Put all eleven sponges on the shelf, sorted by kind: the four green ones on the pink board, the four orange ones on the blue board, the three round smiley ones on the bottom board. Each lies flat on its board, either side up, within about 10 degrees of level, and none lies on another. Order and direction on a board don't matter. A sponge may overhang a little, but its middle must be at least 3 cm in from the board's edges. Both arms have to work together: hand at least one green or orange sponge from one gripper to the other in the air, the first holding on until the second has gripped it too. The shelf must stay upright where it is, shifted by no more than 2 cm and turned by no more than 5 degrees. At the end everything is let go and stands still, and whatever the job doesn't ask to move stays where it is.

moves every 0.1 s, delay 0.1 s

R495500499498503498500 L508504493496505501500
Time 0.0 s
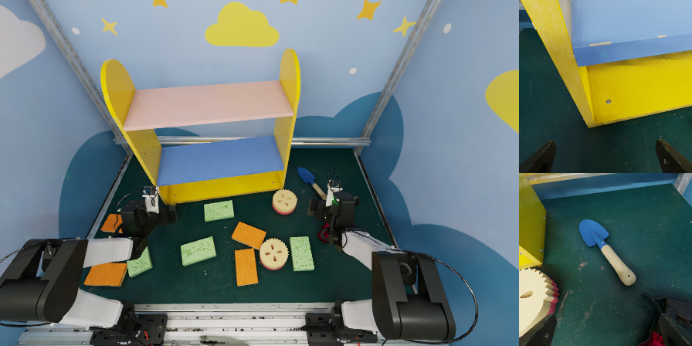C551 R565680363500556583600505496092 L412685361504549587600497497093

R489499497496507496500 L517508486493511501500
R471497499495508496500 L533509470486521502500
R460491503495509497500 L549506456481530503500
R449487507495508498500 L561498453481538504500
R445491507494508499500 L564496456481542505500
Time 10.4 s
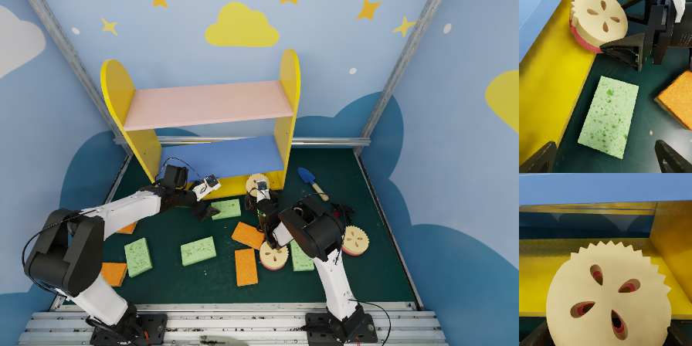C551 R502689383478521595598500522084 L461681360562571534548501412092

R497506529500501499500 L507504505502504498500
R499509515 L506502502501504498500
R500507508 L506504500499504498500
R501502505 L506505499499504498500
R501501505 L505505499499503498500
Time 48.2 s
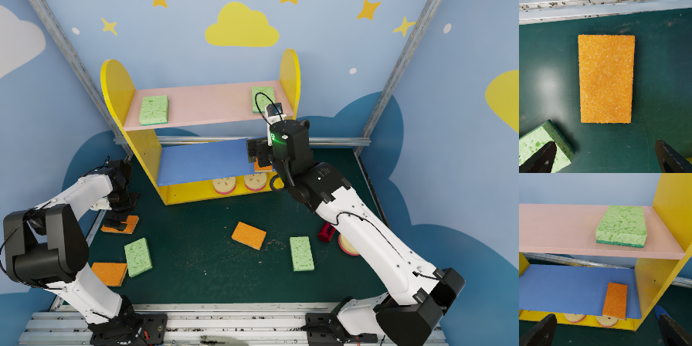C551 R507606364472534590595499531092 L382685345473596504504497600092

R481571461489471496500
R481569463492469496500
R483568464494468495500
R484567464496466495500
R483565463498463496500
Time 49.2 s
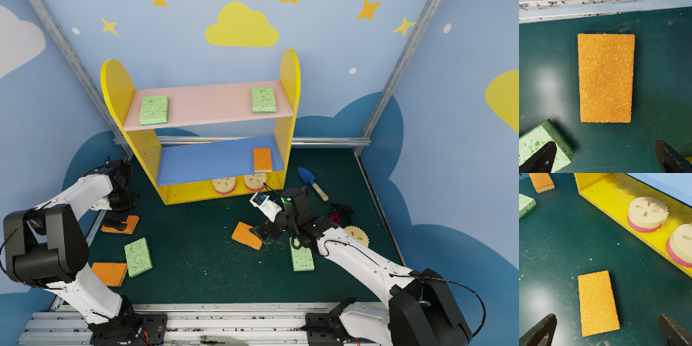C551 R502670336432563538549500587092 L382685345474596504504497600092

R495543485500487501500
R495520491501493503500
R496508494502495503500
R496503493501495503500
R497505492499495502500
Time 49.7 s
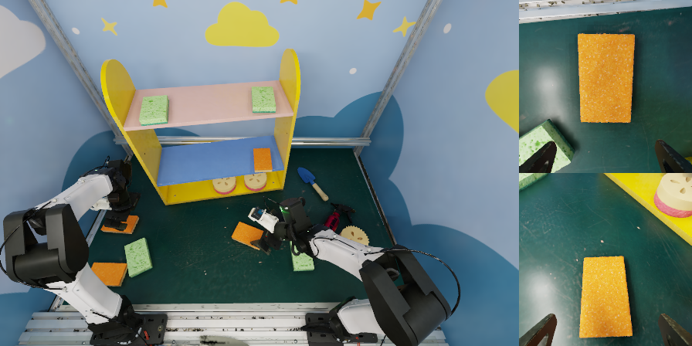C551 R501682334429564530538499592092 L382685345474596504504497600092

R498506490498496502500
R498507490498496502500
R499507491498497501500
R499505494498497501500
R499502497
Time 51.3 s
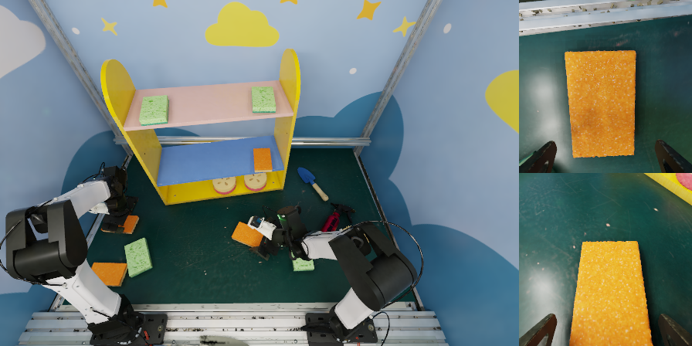C551 R499697333427563526534502594092 L376694346473596507508495600092

R499504505501502500500 L498518500498499499500
R500500504 L497511500
R500500503 L498509499
R499500502500502499494 L498509499
R499500502500502499494 L498510499
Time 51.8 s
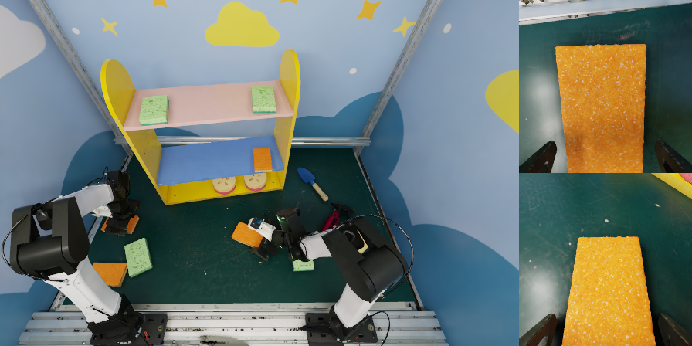C551 R499699334426562526534501594091 L376698346473596507508495600092

R499500502500502499487 L498510499498499499494
R500500503500502499487 L498510499498499499494
R500500503500502499487 L498509499498499499487
R500500502500501500487 L499505500498499500487
R500497500499500499487 L499502501499500500487
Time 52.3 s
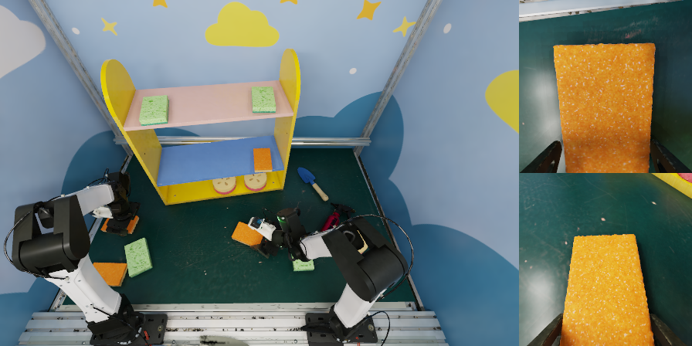C551 R499699334427563528536501593070 L376700345474596505507497600079

R500493498498500499487 L499499501500500500487
R499486499499500500489 L500494500500500500487
R499478501501500501491 L500490499499500500487
R498480501502499501494 L500484500500500500488
R498486501502499501494 L500480501501500501491
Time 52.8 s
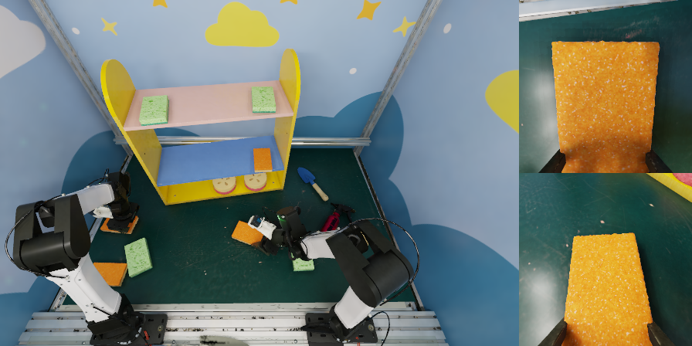C551 R500696334428563528537501593059 L375700346474596504507498600059

R499494499500499500504 L500483500501500501494
R500496498 L500485500501500501494
R499496499 L500486500502500501504
R499495500 L500487501
R499494501 L500487501
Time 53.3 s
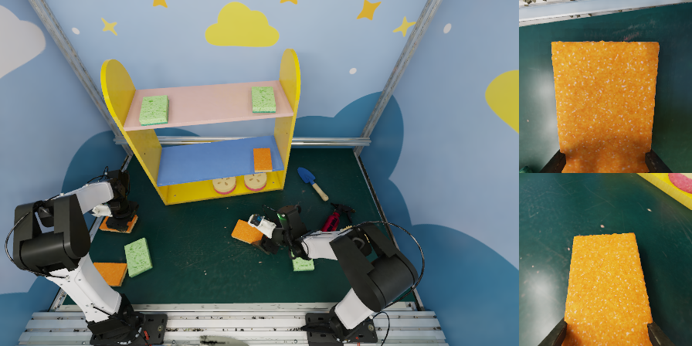C551 R500695334428564528537501593059 L375699346474596503507499600059

R499494501 L500487501
R499496500 L500488501
L500492501
L500497500
hold
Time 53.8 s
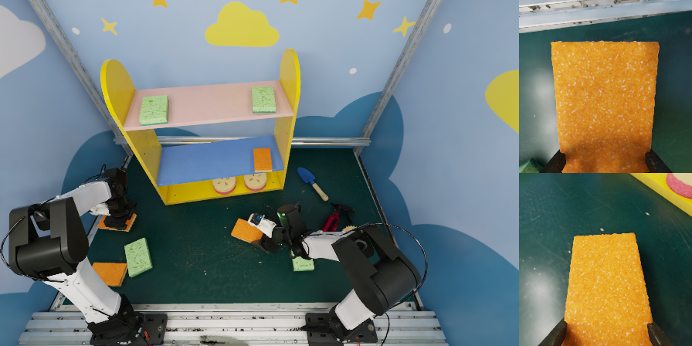C551 R499694335428563528537501593059 L375695346473596505507496600059

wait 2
R501492500498504499500 L504491496498503501500
R504485501495508497500 L508480492497506503500
R502464514495526497500 L524468484498516508500
R501450528495542496500 L539461480499526513500
R497446539496554495500 L555461477501535518500
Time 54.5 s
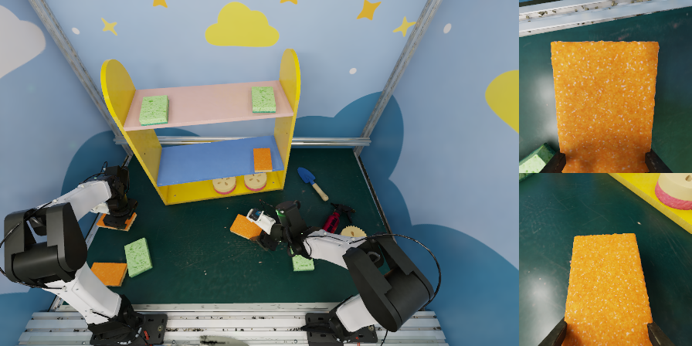C551 R498685336431564534545501589059 L380688344470595508515496599059

R498449549496561494500 L561465477502538521500
R498457555495561494500 L562466490506539523500
R499464558495559494500 L561464504511538525500
R498480566495549494500 L561460521516536524500
R496489571496539495500 L563457533520535523500
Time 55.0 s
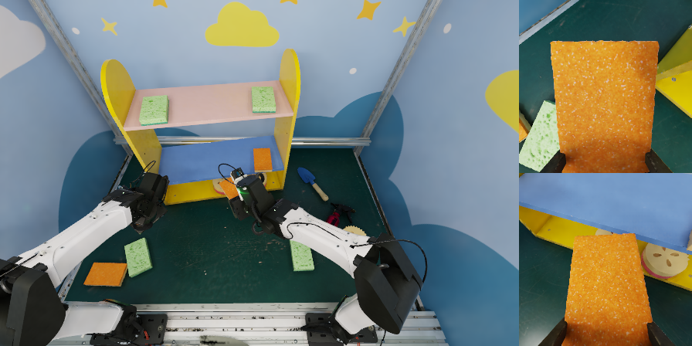C551 R485657355460563566586501551059 L410671340461584538566496575059

R497505577497527496500 L556461547520532519500
R498515580498519496500 L551461560520530515500
R504525573499515497500 L533469569515523510500
R505529564500512497500 L520478573510518508500
R504529543501509498500 L506486578506512504500
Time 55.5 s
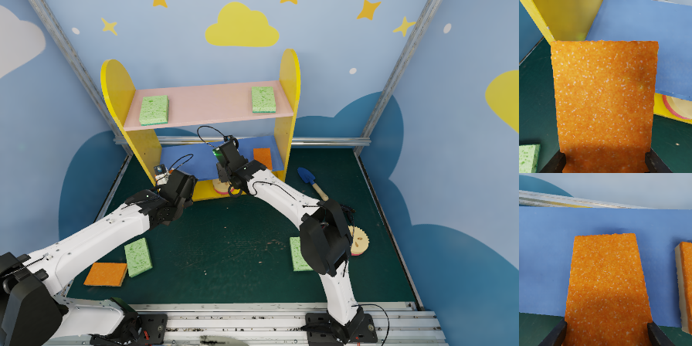C551 R477655385478564573596502527059 L431658355469567567590498543059

R503525532502507499500 L497492582504509501500
R505514518502506499500 L495502571504506500500
R506502513504505500500 L496512558504504499500
R507497510504505500534 L499519537503503499507
R508497510504505500534 L500520527503503499500
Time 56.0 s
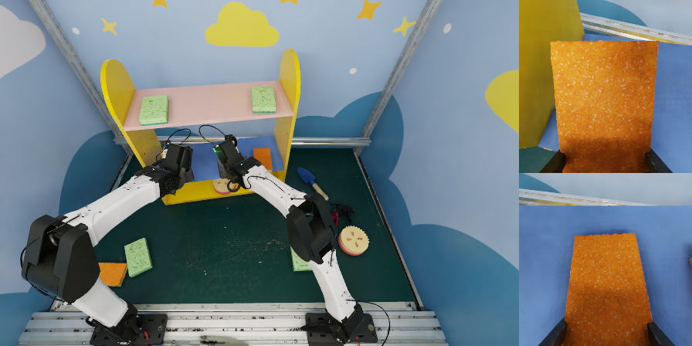C551 R476662392481566573597501525066 L427658379470565570592501539059

R508493510504505500520 L500516524504502499514
R507489510504505501500 L499515523504502499505
R508490510504505500500 L499510518503501499500
R508494509503505500500 L500503513503501499495
R509499508502505499500 L501500510503501499528
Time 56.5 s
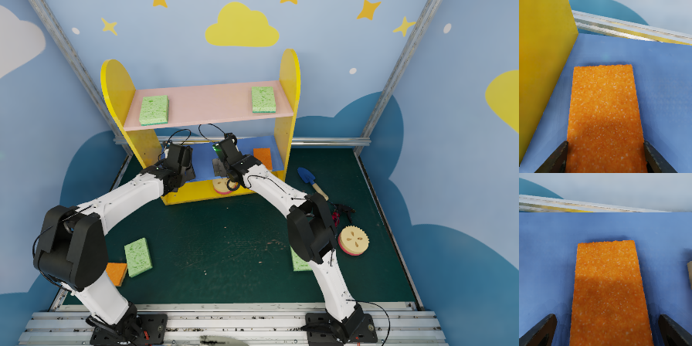C551 R476660393480564574597502525092 L425662384470565570592500538065

R510500507502505499500 L502500510503501499528
R510500507502505499500 L501496509503501499516
R509500507502505499500 L501493509503501499500
R511494499503506500500 L504489496503500499500
R512488490504506501500 L508487483503499499500
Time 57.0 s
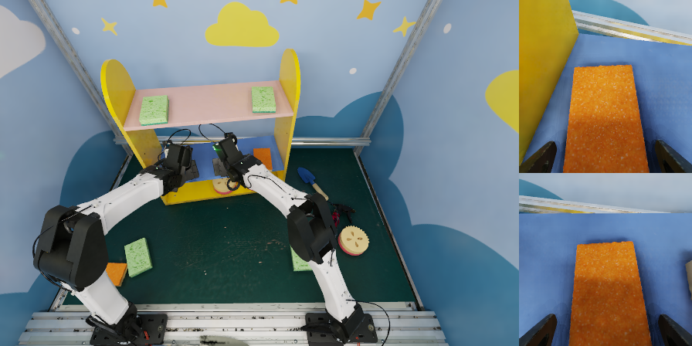C551 R476660393481564574597501524092 L425662384470565570592500538092

R516484469503506501500 L512485458501498498500
R517474453504507502500 L516485438500497498500
R529466440505514503500 L508495420493495496500
R537465433506520504500 L498506410487494494500
R551475433504525503500 L484523408477494490495
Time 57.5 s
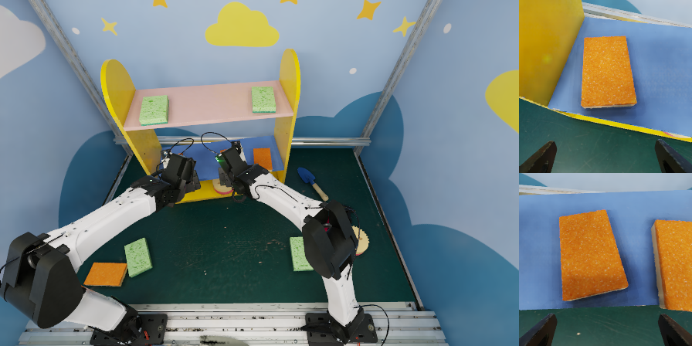C551 R485657378489565575599499516092 L431656363473568569593498538092

R562486435501528501500 L476535409469495487495
R569502444498526500500 L470541416471497487495
R573514450496522500500 L466543421474498488500
R577524461494517500500 L465542421479500491500
R576528469494513500500 L466538425484502493500
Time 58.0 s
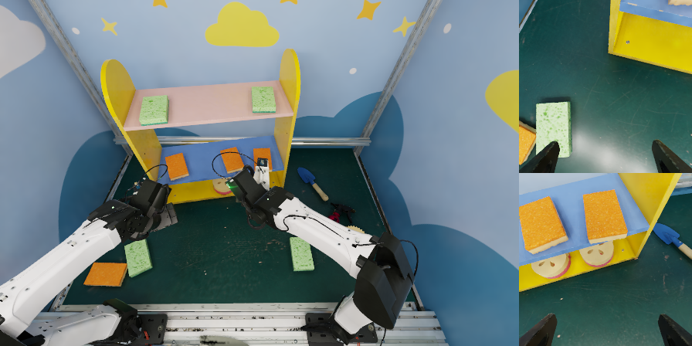C551 R507652354505565575600503491092 L419665330479587545589498545086

R579529475494511500500 L469541433487503494500
R575531475494507500500 L470545440489504495500
R570530475495503500500 L478546461491502497500
R568528475495500500500 L486544478493501498500
R566527476496497499500 L496528494496502498500
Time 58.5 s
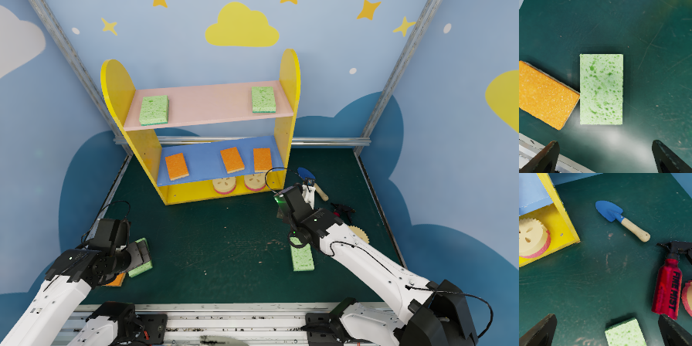C551 R541662342517571568596502474092 L404679304482592534586498551086

R564526476496495499500 L501516504499503498500
R562526477497493499500 L503506508501503499500
R560526479497491499500 L503505508
R557529484499491498500 L503505505
R553532489500491498500 L502506505
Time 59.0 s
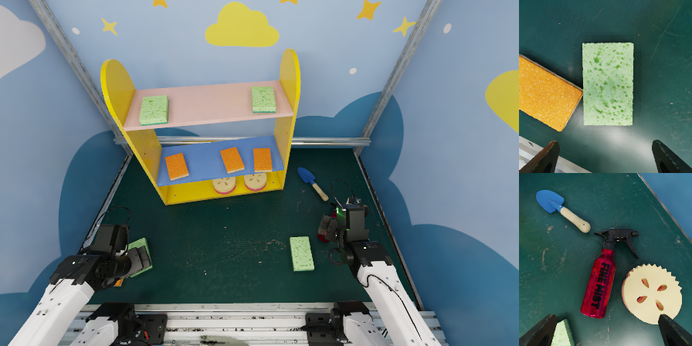C551 R574671331523573564594502465092 L403683303483593532587499550086

R536537492499494499500 L502505504
R523537494498498500500 L502504502
R506525501499497500500 L501501501
R500513504501497500500
R499503505502497500500
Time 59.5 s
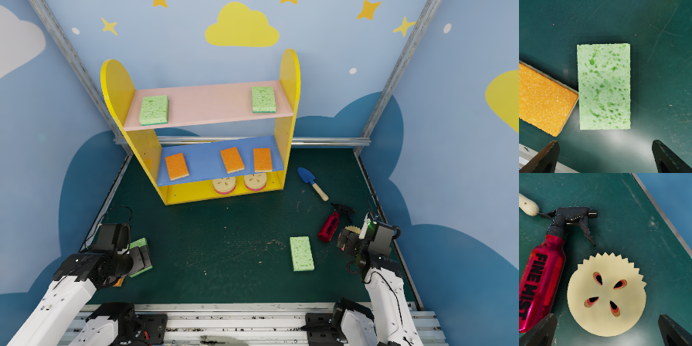C551 R589683325525577559592500462092 L403685304484593532587498549086

R498503503502497500500
R498505501
R498505501
R498505500
R498504500
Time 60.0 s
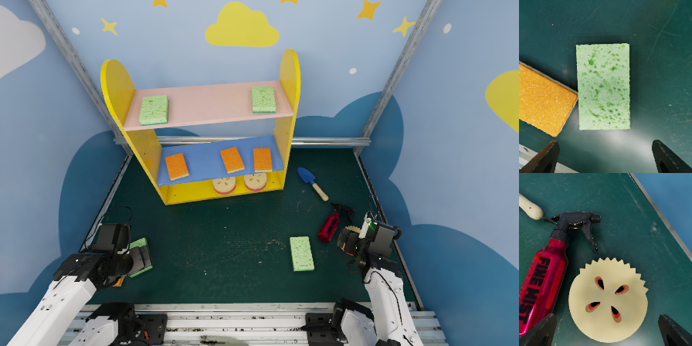C551 R589683326524575561593500464092 L403685304484593532587498548086

R499503500
R500502500
hold
hold
hold
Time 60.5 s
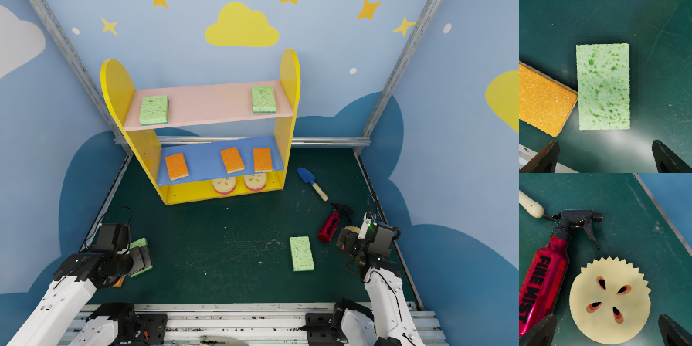C551 R589684327523575562593501464092 L403685304484593532587498548086

hold
R502506501501500500500 L498508507502500500500
R504512503503500499500 L497515515505501500500
R502517500501500500500 L495526519506501500500
R500515498499500500500 L494532523508501500500
R501505501 L495529518507500500500
R501500503 L497523514506500500500
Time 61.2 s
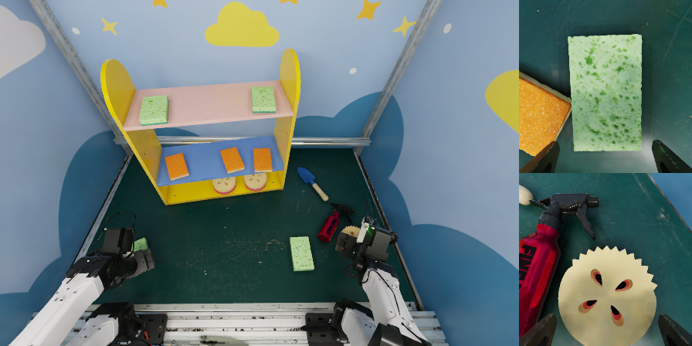C551 R589690325522577560593501464092 L402696305484594530588499548086

R501499502 L499510512505500500500
L499502509504500500500
L499500504
L499500502
R501504503502500499500 L499500502501499500494
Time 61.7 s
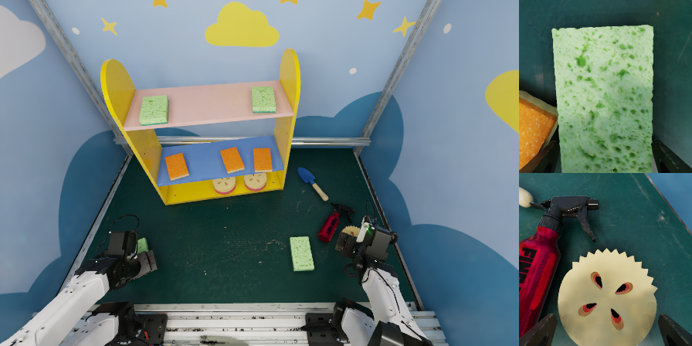C551 R589690326523576561593501464092 L402701306484594531588499548086

R503507505504500498500 L499500502501499500494
R502512505503500498500 L499500502501499500487
R502512505 L499500502501499500487
R502510503502500499500 L499500501500499500487
R501508501501500500500 L499501501500499500487
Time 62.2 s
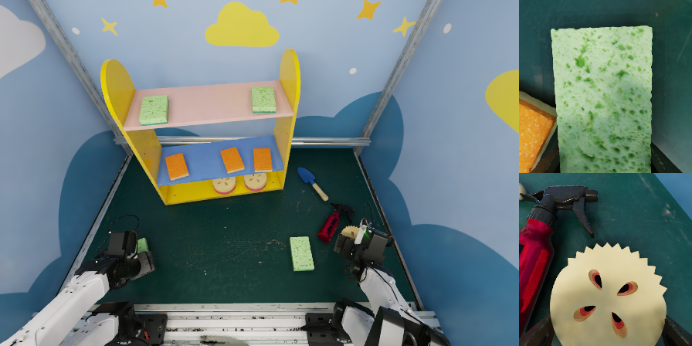C551 R589695326523575561593501464092 L402701306484594532588498548068

R501504501501500500494 L499497498499499500487
R500503500500500500494 L499493495497499500489
R500503500500500500487 L499487497498500500490
R500503499499500500487 L499480500500500500494
R499504498499500501487 L499481503502500500494
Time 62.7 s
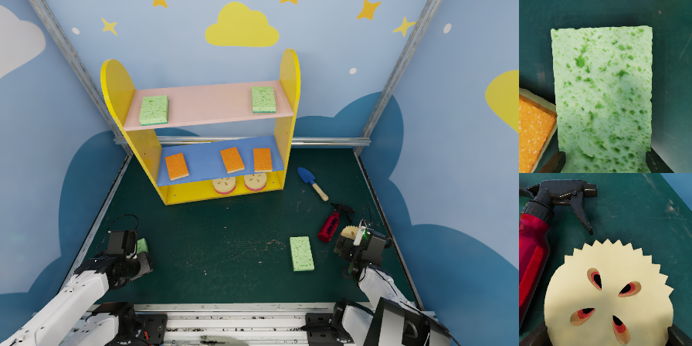C551 R589697326523575562593501464085 L402700306485594530587499549061

R499504497498500501494 L500486504502500500494
R498501495497500501494 L500492502500501500504
R497498493496500502494 L501494501
R498490495497500501504 L501493503
R499483499499500501500 L501493504
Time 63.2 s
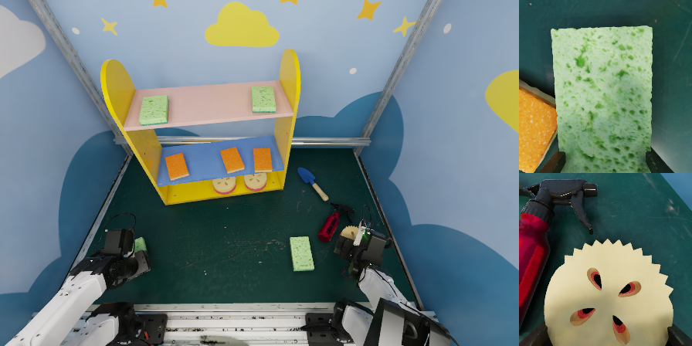C551 R589696326523575562593501464085 L401697306484594530587499549061

R500484501 L501494504
R501489502 L501497502
R500495500
R500497500
R500495501
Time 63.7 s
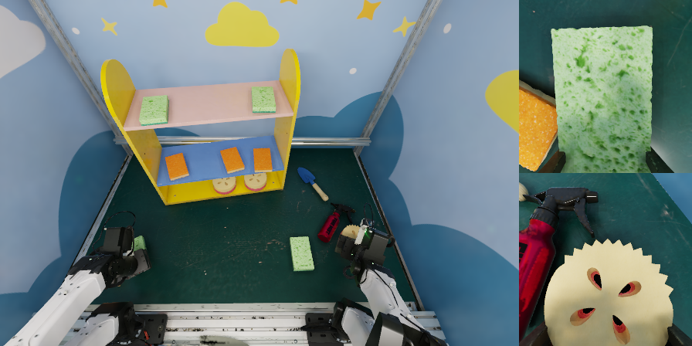C551 R589693326523575561593501464085 L401696306484594531587499549061

R501495502
R501495502
R501496501
R500498500
hold
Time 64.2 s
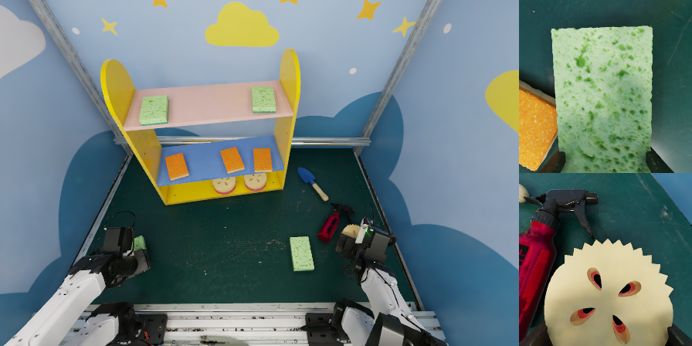C551 R589693326523576561593501464085 L401696306484594531587499549061

hold
hold
hold
R498496497498501500500 L500492499500498501500
R496492493496502501500 L500484497500497502500
R489476489496503500500 L504462506506494507500
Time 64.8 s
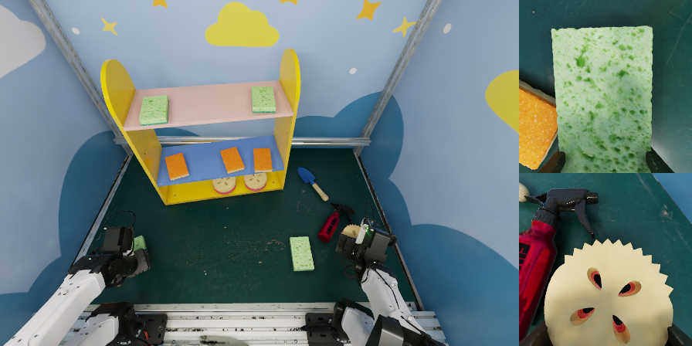C551 R589692326522576561593501464085 L402695307485594531588498548061

R483465485496505500500 L506447514512491511500
R475453485500506498500 L512435525518491515500
R473448484501508497500 L512431531522489517500
R465459483502507497500 L515430533523490517500
R462470483503506497500 L516429536525491517500
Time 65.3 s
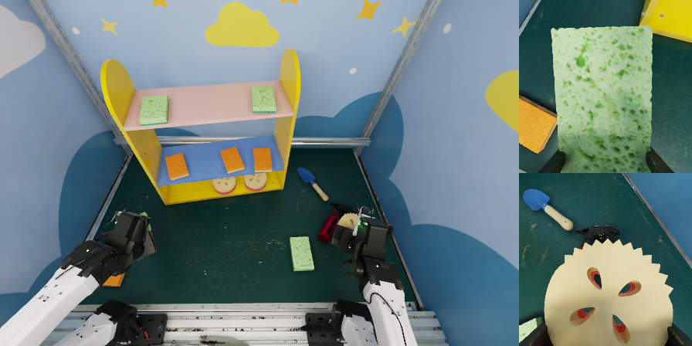C551 R578669326523569569595501468085 L412670318477582552589497545061

R451493480502503498500 L517430535523493517500
R444507480502501499500 L518429534522494516500
R435520481502497501500 L519427531520496514500
R432527484502495503500 L520428530516497514500
R427527491505495504500 L520430527511498512500
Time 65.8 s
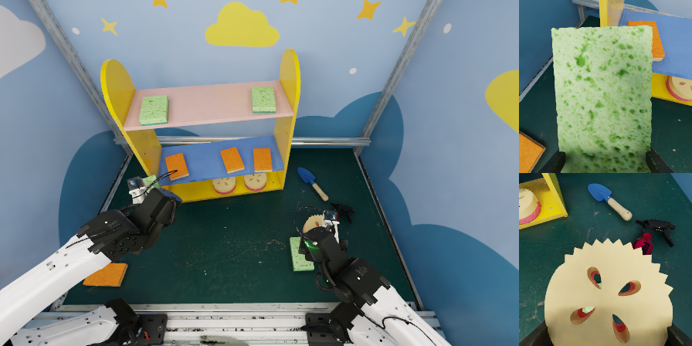C551 R547667319507568573599502489085 L426642333468563571590498543061

R421524499508493506500 L521432526507500511500
R417519512512494506500 L523433530506503510500
R415513521514494506500 L525435536506506511500
R414504532518495507500 L528438547510509511500
R412498538520495507500 L530441555513511511500
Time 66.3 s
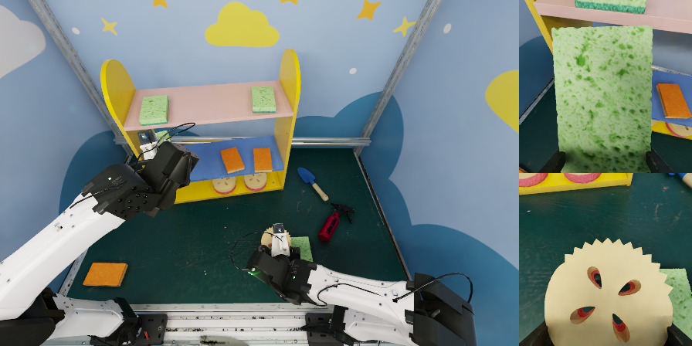C551 R514681318495569572600499508085 L440612348470551581593496537061

R416496542522496506500 L530445563516513510500
R420495545522497504500 L530445569520513508500
R424493548523498503500 L527457567519513506500
R427492549523499502500 L526467563518512504500
R430492551523500501500 L518485550513509502500
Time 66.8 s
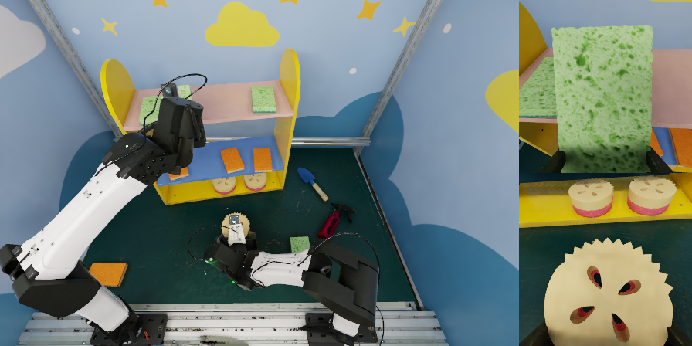C551 R480685333485554583598501517085 L451595371480533592598500522061

R432493551522501501500 L511498538509505500500
R435495552521501501500 L505505526506503499500
R438497553521502500500 L501510520504501499500
R442500553519501499500 L500512522503500499514
R444502552517501499500 L499511525
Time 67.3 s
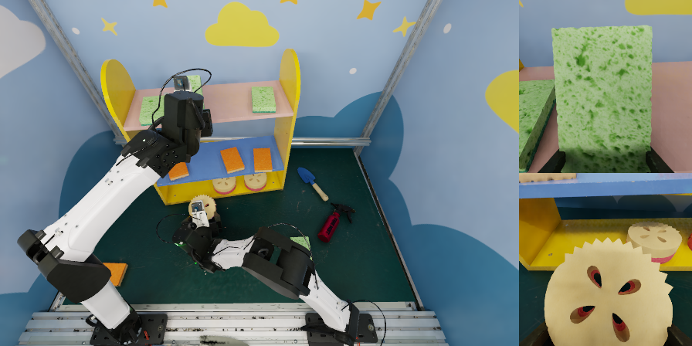C551 R448685353479533592597500522085 L454596382484527595599501516063

R460504547512502499500 L497505518503500498496
R473506541508502498500 L495498509503499498490
R487509538504502498500 L497497504502500499524
R493514537 L498497503502500499529
R498519529500501497500 L498493502502500499516
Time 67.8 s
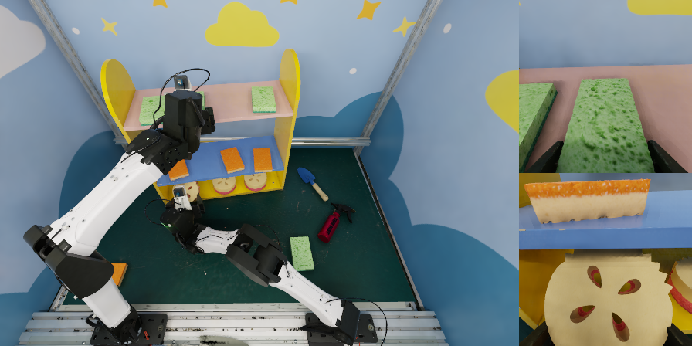C551 R431684372478520596598500522085 L453597386484526595599500517084

R501524520499501497500 L497489502
R502517509499501498500 L497490502
R499506501500501500500 L498494504
R499507498500501501514 L498502505
R499512499501501501509 L498504505
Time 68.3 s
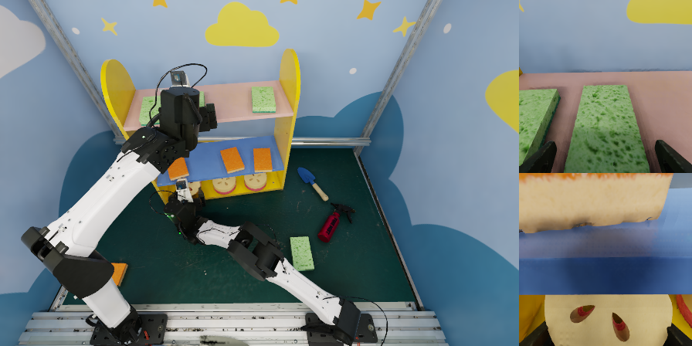C551 R431686380479519596598500521085 L453594385485525596599498516092

R499521497501501501506 L498503505
R500528496 L499503505
R501527495 L499503505
R502520494 L499503505
R503511489 L499501492500498500500
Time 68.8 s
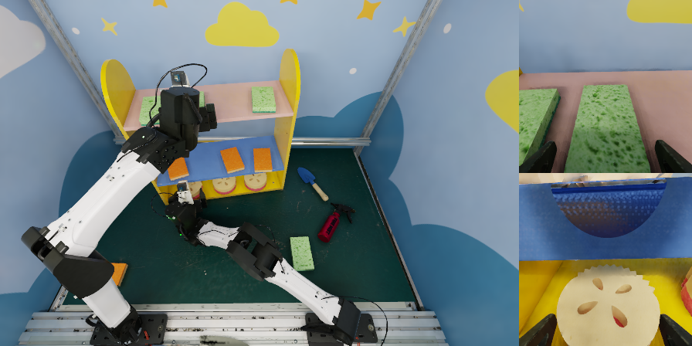C551 R431689380479519596598500521092 L452594385485525596599499516092

R505506484501502502500 L500498477499497500500
R509500470501503502500 L500496460498496500500
R510484458502504504500 L499490444499495499500
R518467449499504503500 L484498430496491496500
R526457447498505503500 L468511425492487494500
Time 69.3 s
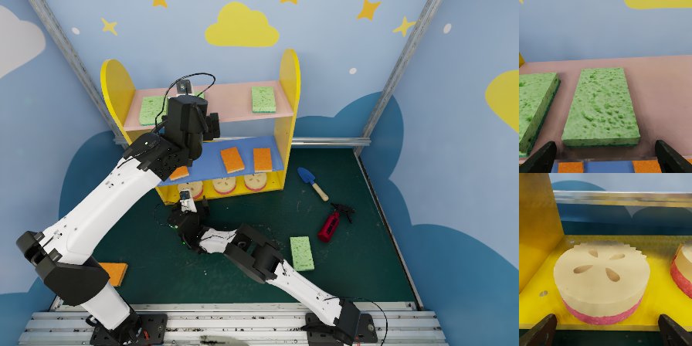C551 R434695371480522595598497521092 L455596377483529594599502517092

R545453452493507504500 L450534428487479492500
R560457456488508504500 L441550432484474492500
R573474458485508502500 L437564442483467491500
R579489460483507500500 L435569449484462490500
R582504458482505498500 L435569456488458489500
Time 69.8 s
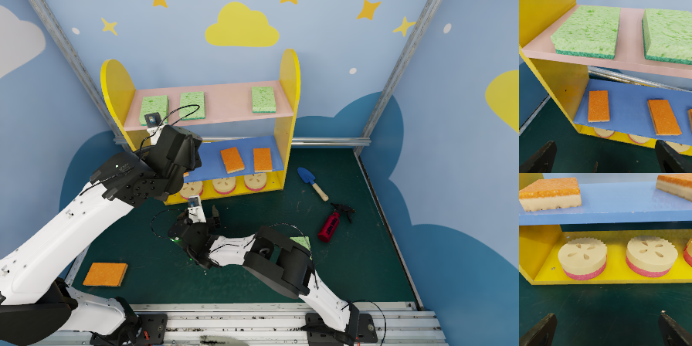C551 R452678352482534592598500519092 L440610353467547582592496540092

R584511457480504497500 L433568460490455489500
R587511457480504496500 L435566457493457491500
R587508457481505496500 L441565454495460491500
R588508456481504496500 L446564446496464492500
R589511454480504494500 L448557442498467492500
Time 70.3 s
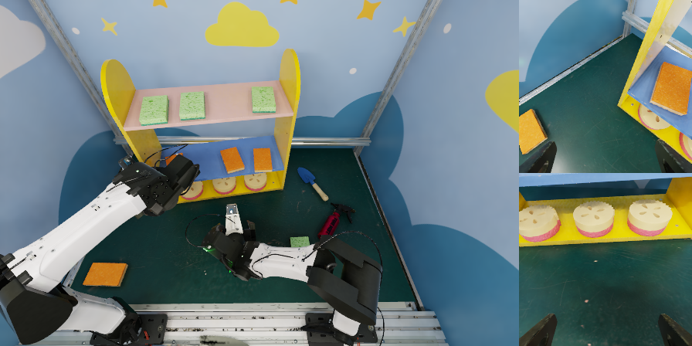C551 R484677336486554583599501516092 L417639340439563548560496580092

R591515453480503493500 L451552438500469493500
R591517452479503492500 L453552437501471495500
R591521450478502491500 L456554439501474496500
R591523449477501490500 L458556441502476496500
R583527453479500490500 L461557448502478497500
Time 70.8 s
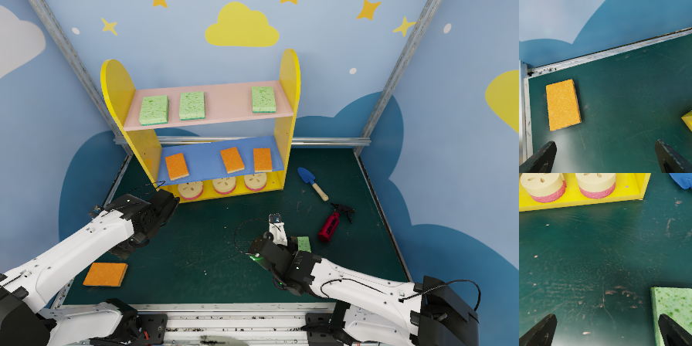C551 R517675321488570570599504512092 L398663318431569521526496597092

R576531457480499490500 L464558455502481498500
R556533471486500491500 L473547464499487500500
R539533483491502493500 L481536471497492501500
R521526490494500494500 L490518484497497501500
R511520493495499495500 L494508489497499502500
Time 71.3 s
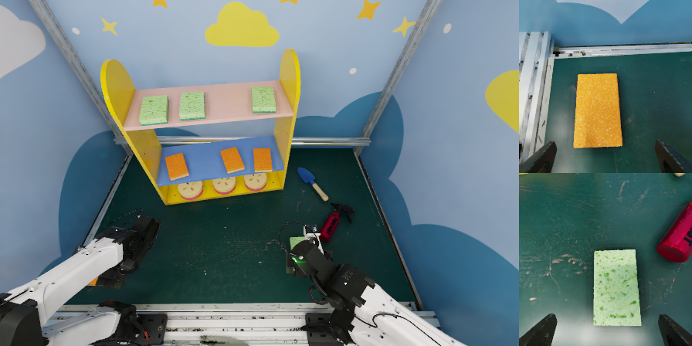C551 R540680312492579561600504507092 L386683302430571506503495600092

R506512495497499496500 L497502492497501502500
R504510496498499496500 L497501489495501502500
R505510496498500496500 L496501487494501503500
R505510496498500496500 L496501486494501503500
R505509497499501497500 L497500488494500503500
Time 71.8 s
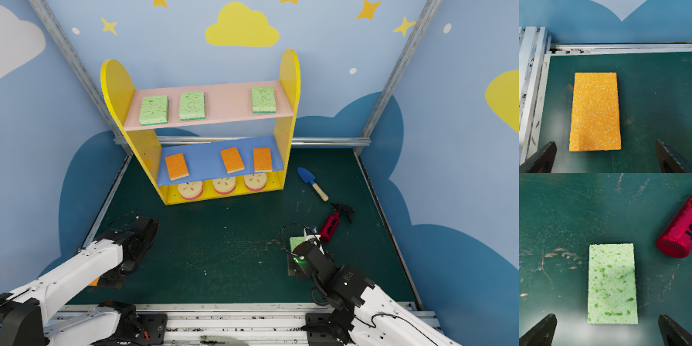C551 R541682311493580559600503508092 L385685303430572507503493600092

R504506498 L497498491496500502500
R503502500 L498497494497500502500
R502500501 L498498497
R501499501 L498498499
R501500501 L498498500
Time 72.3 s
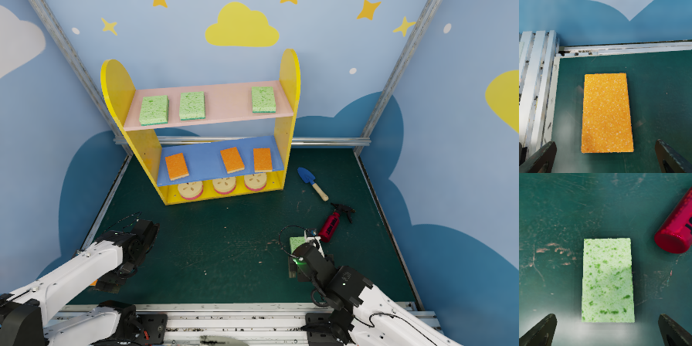C551 R542684310495581558600501507092 L385685300430571503503498600092

hold
hold
hold
hold
R495505507502499502500 L497509507503501500500
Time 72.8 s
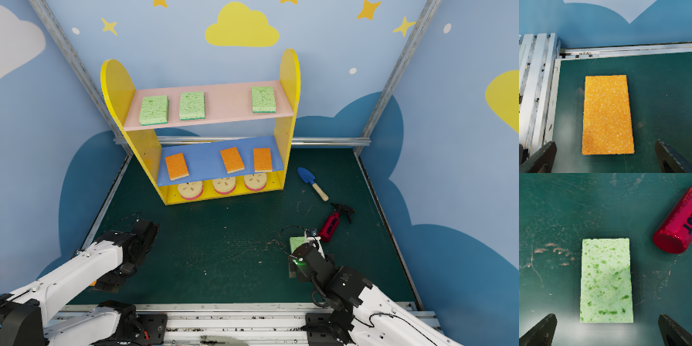C551 R542684310496581558600500507092 L384685300429570503503498600092

R491512514504499504500 L494518513506501499500
R489524516505499504500 L491532515507501499500
R489531517505498505500 L490541517507500499500
R491528512503498504500 L494538513504501500500
R493521509502498503500 L497530510503501500500
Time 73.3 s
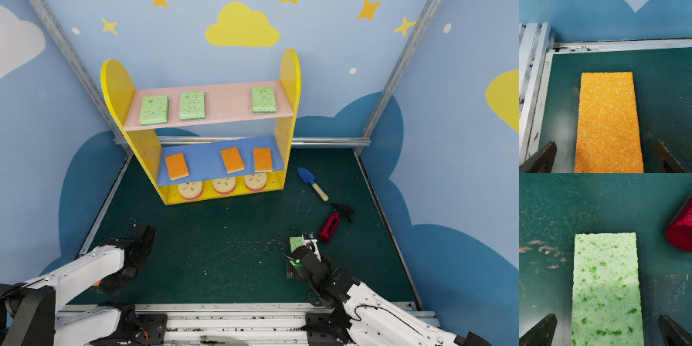C551 R543695312497581559600499506092 L381694299429570503502498600092

R492508506502498503500 L499516508503501500500
R494504502500498502500 L499508504502500500500
R497502499 L499503503
R498501499 L499502501
R497501499499498501494 L499502501500500500494
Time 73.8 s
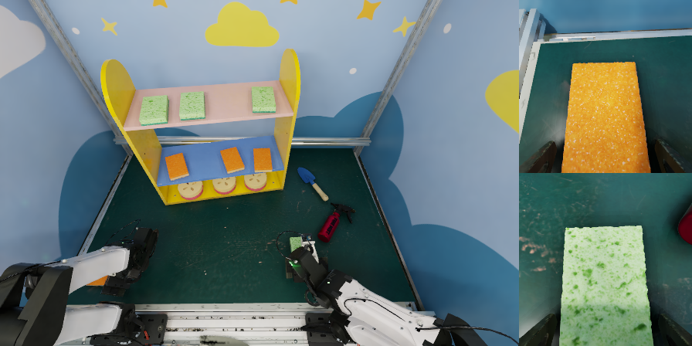C551 R542699313497581559600499505092 L381700300429570504503498600092

R497501499499498501494 L499503501500500500494
R497501499499498501487 L499503501500500500487
R498501499499498501487 L499502500500500500487
R498502498499498501487 L499502500500500500487
R499502498499498501487 L499501500500500500487
